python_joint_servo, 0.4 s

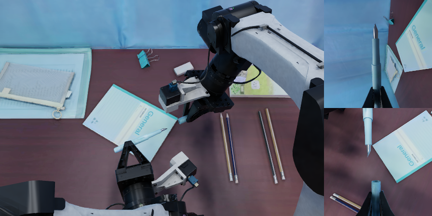R joints 22 111 88 -76 -31 -98, 272 -25 121, -33 43 -84, 87 47 -10, 13. L joints -81 91 38 -70 -77 -30, 189 98 143, 95 27 -18, -19 2 -98, 10. Camera 8 6 706, 43 5 -90, 3 -100 -4
right.servo_j([0.382, 1.946, 1.534, -1.329, -0.547, -1.711])
right.gripper.move(0.013)
left.servo_j([-1.410, 1.589, 0.663, -1.226, -1.350, -0.521])
left.gripper.move(0.010)

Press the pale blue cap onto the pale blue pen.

right.servo_j([0.385, 1.940, 1.525, -1.359, -0.577, -1.702])
right.gripper.move(0.000)
left.servo_j([-1.409, 1.632, 0.672, -1.250, -1.382, -0.540])
left.gripper.move(0.000)
